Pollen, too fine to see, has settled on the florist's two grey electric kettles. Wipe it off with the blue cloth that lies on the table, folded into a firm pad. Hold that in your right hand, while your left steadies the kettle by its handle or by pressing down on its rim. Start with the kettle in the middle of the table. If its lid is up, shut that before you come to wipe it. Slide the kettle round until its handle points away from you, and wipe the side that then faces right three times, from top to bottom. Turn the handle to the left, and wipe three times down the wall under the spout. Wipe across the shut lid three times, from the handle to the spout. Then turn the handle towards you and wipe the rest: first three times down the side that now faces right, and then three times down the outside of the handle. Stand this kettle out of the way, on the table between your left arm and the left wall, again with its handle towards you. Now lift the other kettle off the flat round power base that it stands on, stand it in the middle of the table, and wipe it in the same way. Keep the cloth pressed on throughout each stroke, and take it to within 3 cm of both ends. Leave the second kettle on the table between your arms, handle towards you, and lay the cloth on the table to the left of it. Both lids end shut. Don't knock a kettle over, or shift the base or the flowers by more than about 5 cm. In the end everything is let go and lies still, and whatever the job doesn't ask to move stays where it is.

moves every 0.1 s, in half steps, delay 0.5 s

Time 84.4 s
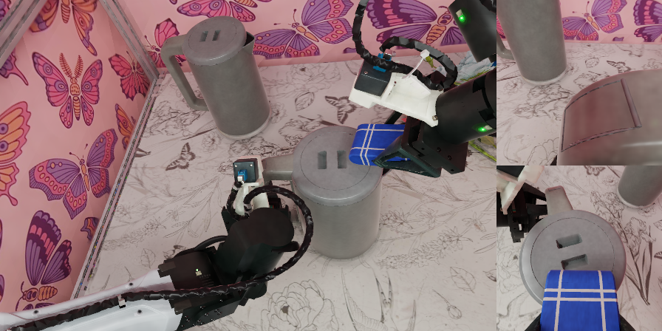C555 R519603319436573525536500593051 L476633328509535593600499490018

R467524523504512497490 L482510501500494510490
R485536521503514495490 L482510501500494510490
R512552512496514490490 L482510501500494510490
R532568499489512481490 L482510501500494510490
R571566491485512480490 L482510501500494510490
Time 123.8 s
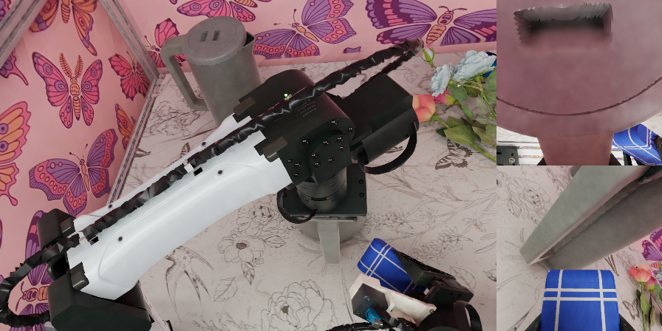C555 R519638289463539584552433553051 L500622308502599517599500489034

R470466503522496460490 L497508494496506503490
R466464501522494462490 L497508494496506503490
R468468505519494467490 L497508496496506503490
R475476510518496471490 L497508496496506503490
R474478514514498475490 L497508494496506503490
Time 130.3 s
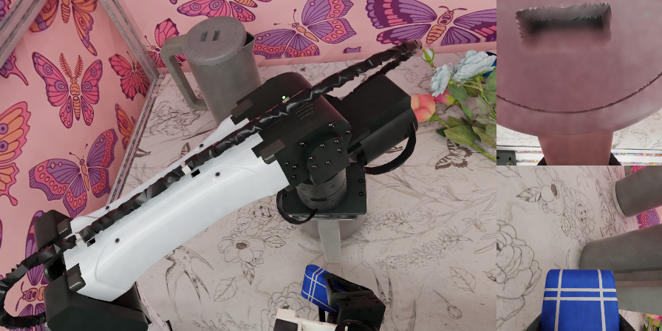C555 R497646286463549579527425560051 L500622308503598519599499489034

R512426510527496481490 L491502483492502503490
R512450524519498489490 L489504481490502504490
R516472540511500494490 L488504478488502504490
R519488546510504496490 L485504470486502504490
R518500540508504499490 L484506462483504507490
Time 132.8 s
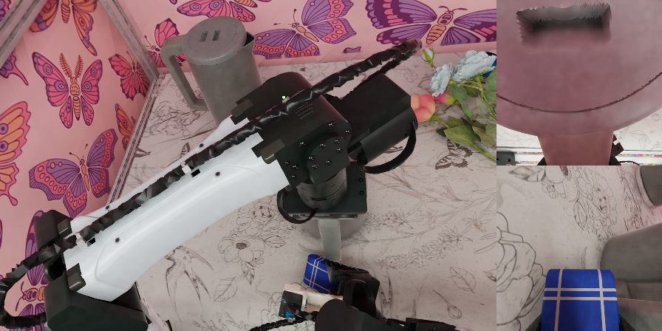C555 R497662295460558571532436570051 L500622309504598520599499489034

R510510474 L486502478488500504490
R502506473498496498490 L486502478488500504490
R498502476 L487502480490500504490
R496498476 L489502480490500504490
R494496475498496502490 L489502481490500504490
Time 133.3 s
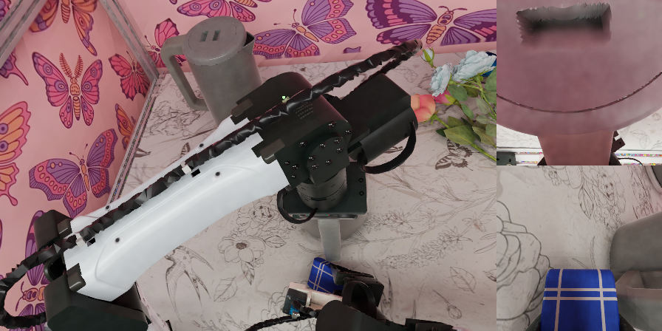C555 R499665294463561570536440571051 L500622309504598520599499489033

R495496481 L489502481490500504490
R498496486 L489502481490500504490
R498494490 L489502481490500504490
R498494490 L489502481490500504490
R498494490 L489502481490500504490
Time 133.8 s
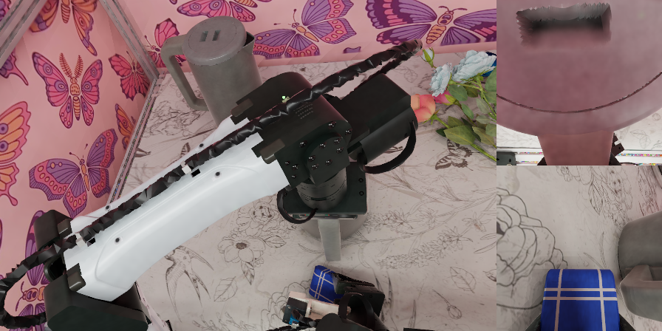C555 R499666291464562570535440572051 L500622309504598520599499489033

R498494490 L489502481490500504490
R498494490 L489502481490500504490
R499496492 L489502481490500504490
R499496494 L489502481490500504490
L489502481490500504490
L489502481490500504490
L489502481490500504490
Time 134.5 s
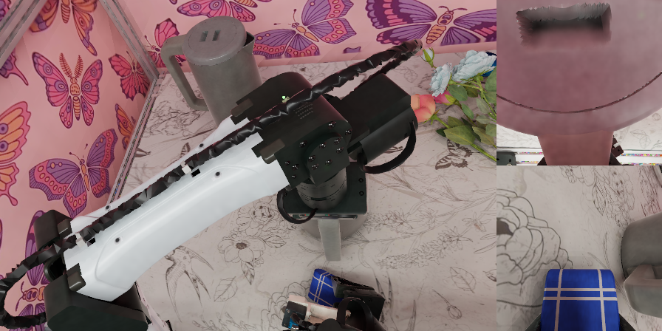C555 R498666290463562569535440572051 L500622309504598519599499489033

L489502481490500504490
L489502481490500504490
L489502481490500504490
R502504498 L489502481490500504490
R502504500 L489502481490500504490
R502504500 L489502481490500504490
R502504500 L489502481490500504490
L489502481490500504490
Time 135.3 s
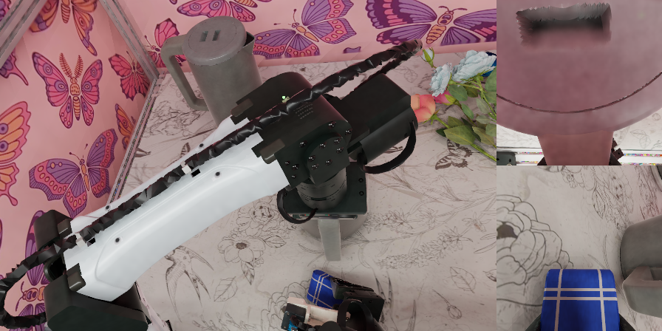C555 R498665289463562569535441572051 L500622309504598519599499489033

L489502481490500504490
L489502481490500504490
L489502481490500504490
L489502481490500504490
L489502481490500504490
L489502481490500504490
L489502481490500504490
R499470494510496496490 L494502487492500501490
R502440489517494491490 L499504494494500501490
R504414487524494486490 L504504499
R507426493524498486490 L504504501
R510424500527500481490 L504504499
R515424504531502477490 L504504497
R517412503535500476490 L506504497
R511398506537500478490 L506504497
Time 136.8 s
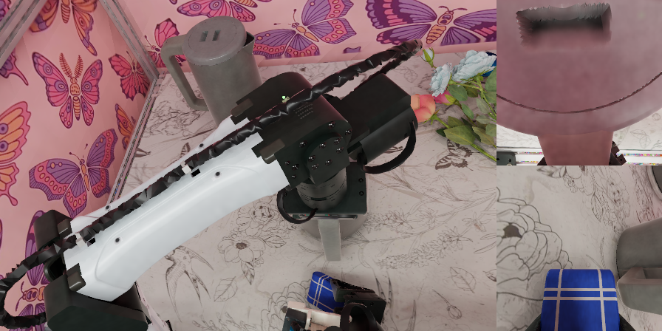C555 R498661287461560570532438572051 L500622309504598519599499489033

R512394510539502478490 L506504497
R510398515539502476490 L506504497
R513398520541502475490 L506504497
R516398524541502475490 L504504497
R516394526541504475490 L504504497
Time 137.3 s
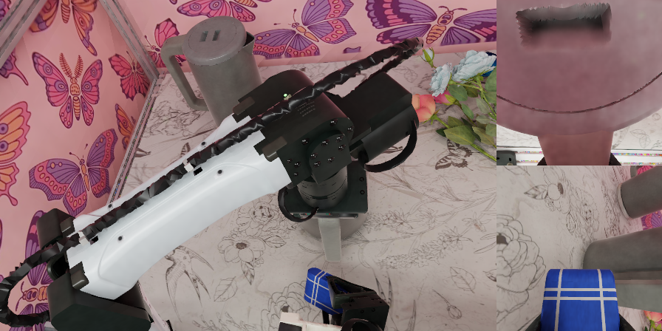C555 R498644285461550578524424561051 L500622309503598519599499489033

R511418520530504483490 L504504497
R512440535520506489490 L503506493
R516462548515508494490 L502506489496502499490
R518480552512512496490 L499506484492502501490
R517490544510512498490 L497508478488502502490
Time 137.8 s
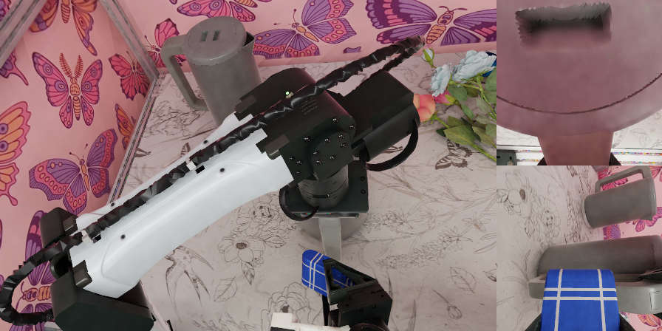C555 R499627288464536586512411543051 L500622309503598518599499489033

R510528525505506495490 L497508478490502502490
R506562513501502492490 L497508480490502502490
R503578508498502490490 L497508480490502502490
R508596511491506491490 L495506483490502502490
R516606514483510497490 L495506481490500502490
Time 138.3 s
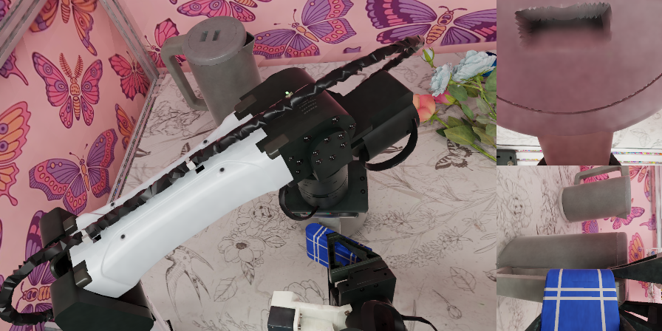C555 R502621294469530590509407535051 L500622309503598518599499489034

R519604515475514508490 L495506483492500503490
R519596515468518517490 L495506483492500503490
R519596517463520520490 L496506485492500503490
R521606517460522518490 L494506485492500503490
R527614516458522515490 L494506485494500503490
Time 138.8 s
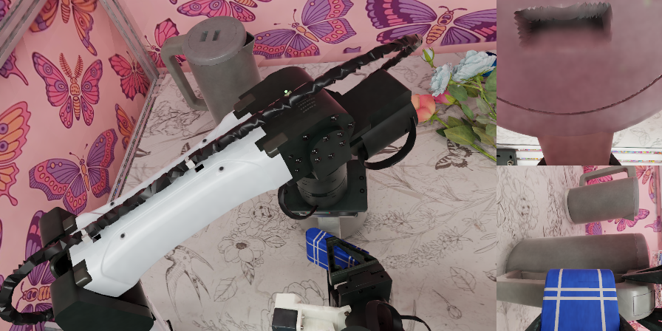C555 R501633294467533588507407537051 L500622309503598517599499489034

R531620517457524513490 L494506487494500503490
R533616517459524513490 L494506487494500503490
R533610519461524512490 L494506487494500503490
R535586519471524507490 L494506487494500503490
R536564521480522501490 L492506487494500503490
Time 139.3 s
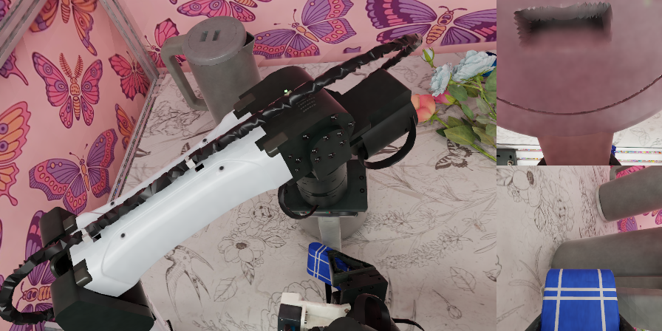C555 R500646295464545582519418554051 L500622309503598517599499489034

R525538506488518500490 L494506489
R519526495491514497490 L497506492496500501490
R514520488493512497490 L497504492
R511516482495508495490 L499504494498500500490
R507512481497506494490 L499504496
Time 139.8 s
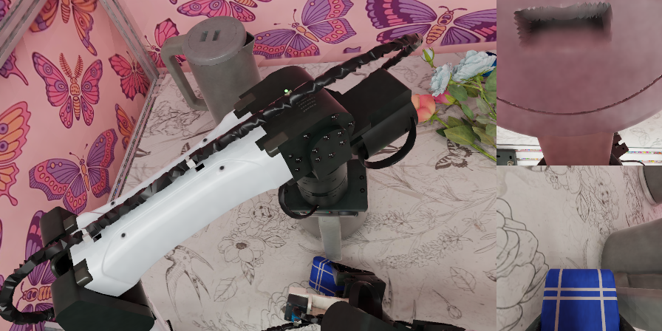C555 R499662294461559570530436571051 L500622309503598517599499489034

R501508482 L499504496
R500504486500502498490 L502504498
R498500490 L502504498500498500490
R496498490 L502504500
R494496489500502500490 L502504500
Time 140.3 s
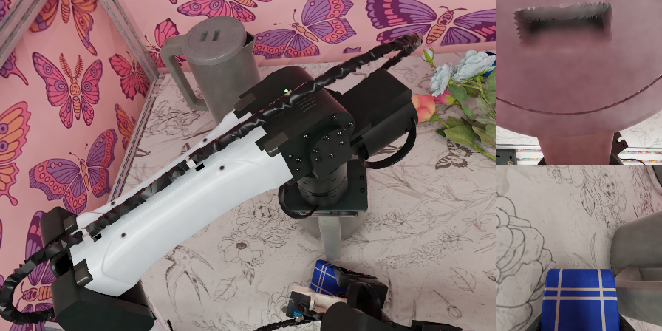C555 R500664293462562569534440573051 L500622309503598517599499489034

R497496494 L502504500
R500494500 L502504500
R500494502 L502504500
R500494502 L502504500
R500494502 L502504500
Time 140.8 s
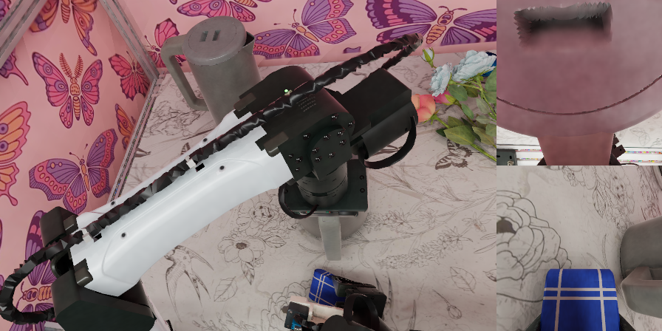C555 R499665289461563567532441574051 L500622309503598517599499489034

R500494502 L502504500
R500494502 L502504500
R498494502 L502504500
R497492505 L502504500
R497492505 L502504500
R496494503 L502504500
R496494503 L502504500
R496494503 L502504500
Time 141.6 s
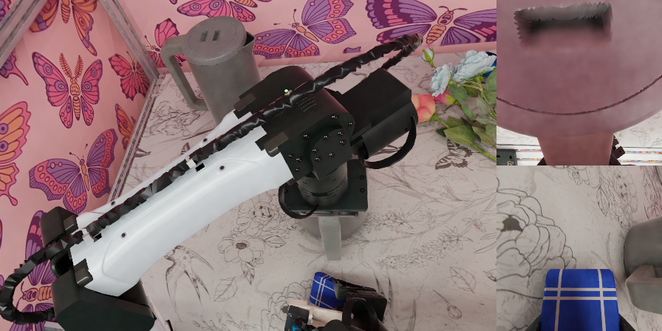C555 R499665288462563567533441574051 L500622309503598517599499489034

R496494503 L502504500
R496494503 L502504500
R496494503 L502504500
R496494503 L502504500
R496496503 L502504500
L502504500
L502504500
L502504500
L502504500
R524492488 L493482519514494496490
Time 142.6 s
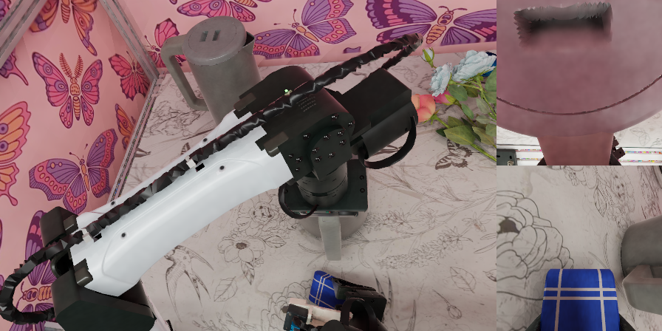C555 R499665289462563568533441573051 L500622309503598517599499489034

R547484476 L484460539525490492490
R554484473 L481452546531490491490
R570484481496510503490 L464444552535488490490
R580486491491518506490 L446434565541486489490
R583490497489520508490 L437428573543484489490
R584488509487522510490 L417428580543482491490
R586492517487524510490 L405428580545484491490
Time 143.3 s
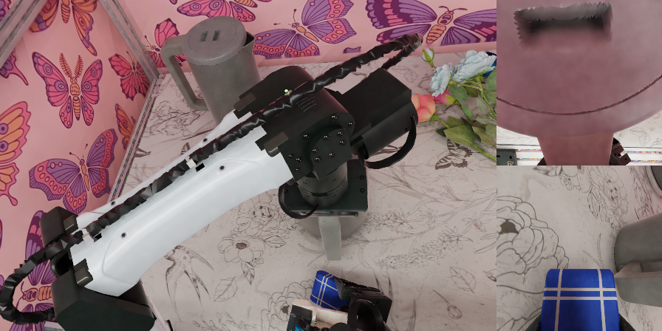C555 R502659287459560569536441573051 L500622309503598517599499489034

R582496519485524508490 L402428574545486491490
R576496520483520509490 L400428571545488493490
R571496523481520511490 L400430571545490493490
R564498522481516509490 L409432567547492492490
R554492524481516511490 L407432565547492492490
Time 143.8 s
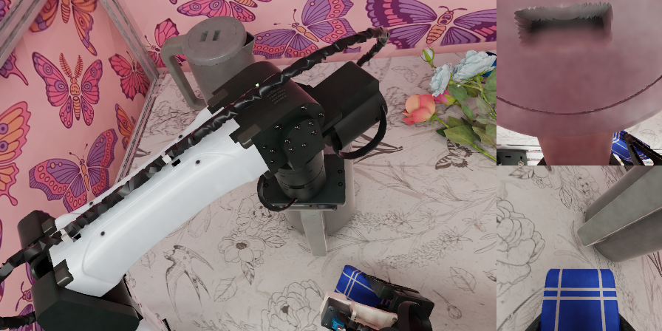C555 R512651287460557571549448570051 L493622312502599517599500489034

R547484529482514513490 L407434563548492494490
R539476530484514517490 L411434563548492494490
R532462535485514521490 L408436559548492496490
R528458536485512521490 L406438557548492498490
R522458537485512521490 L409438555549492500490
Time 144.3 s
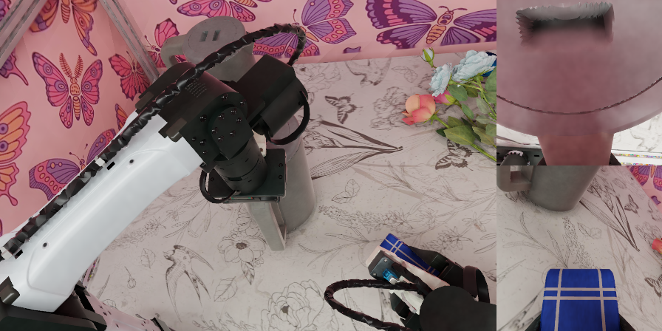C555 R527643294467556576567457560051 L474621316500599516600502492034

R518458538485512521490 L407438553549492502490
R514460538483512521490 L405440552549494504490
R514462540483512519490 L407440549549494504490
R511458545485512521490 L402440546550494508490
R509456545485512521490 L400440544548496511490
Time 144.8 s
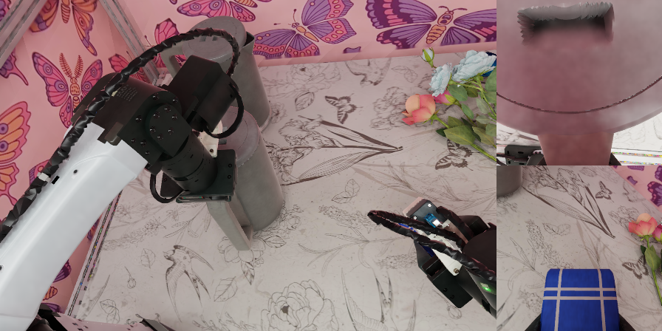C555 R539633304475557578582470548051 L456621318499599515600502493034

R507460545485512521490 L404442544549496513490
R500478528486506516490 L401442540547496515490
R492500511489498510490 L396442537547496517490
R488516498491494506490 L400442536545498517490
R488516498492494503490 L396442531544498521490
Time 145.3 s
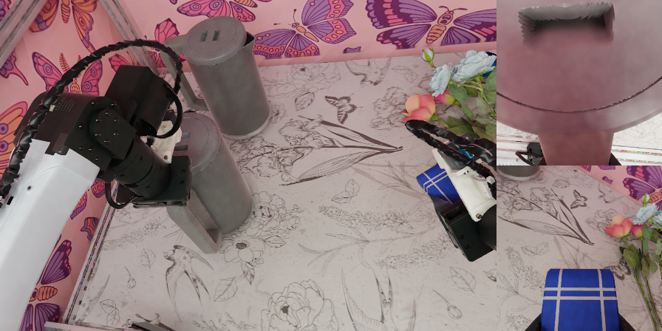C555 R545621314479558579591482537051 L439621317499599516600502494034

R488514500495494505490 L395444529544500523490
R490512502495494505490 L399444528543500526490
R488512502494494503490 L394444523541500528490
R490512502494494503490 L390444521539500530490
R490512504494494503490 L392446519539500530490
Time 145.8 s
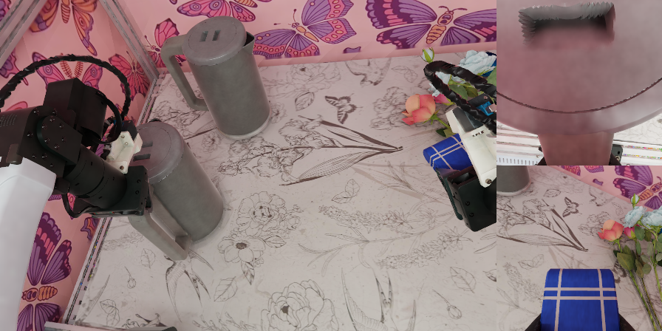C555 R546617318480559578594488533051 L423621315498599515600502496034

R490510504496494503490 L389448518538502533490
R490510504496496503490 L387450514534504535490
R490510504496496503490 L389450516532504535490
R490510504496496503490 L392460509527506532490
R490510504496496503490 L396466506523506529490
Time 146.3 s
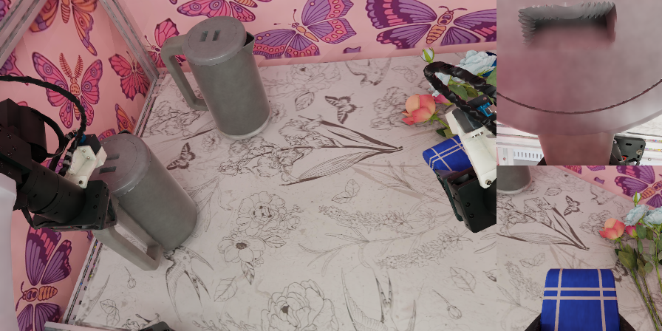C555 R546617317479560577594489533051 L408621310498599514600502497034

R490510504496496503490 L399468502519504529490
R491510506496496503490 L405470503515502532490
R491510506496496503490 L428478507509500531490
R491510506496496503490 L447482510507496529490
R490510504496496503490 L457486511504494528490
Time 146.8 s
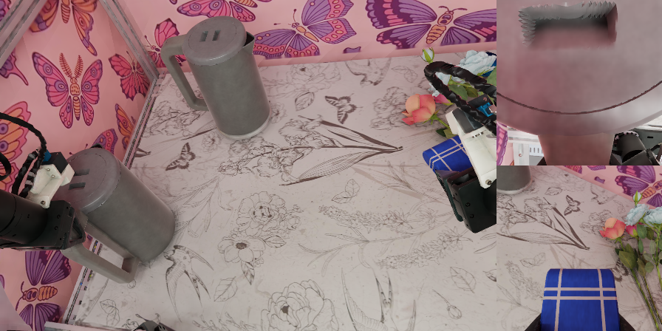C555 R546617317479560577594489533051 L397621305501599516600500495034

R490510504496496503490 L463490510502492526490
R490508504498496502490 L465494508500492524490
R490506504 L468498505499490522490
R492506503 L472500502497488521490
R492506503 L476504502497488517490
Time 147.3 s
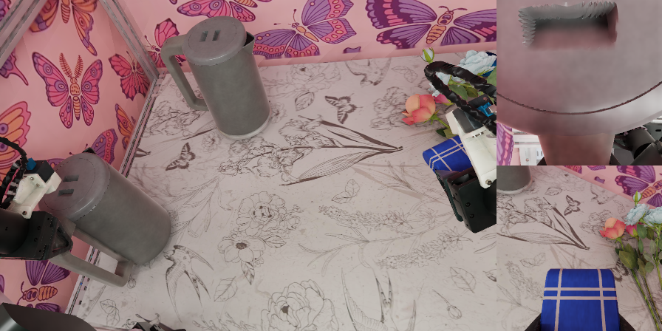C555 R546618317479560577594489533051 L393622303505598517599496489034

R492506503 L478504501497488517490
R490506504 L476506500497488517490
R492506503 L474504500499488516490
R492506503 L472504500499488516490
R492506503 L472504500498488514490
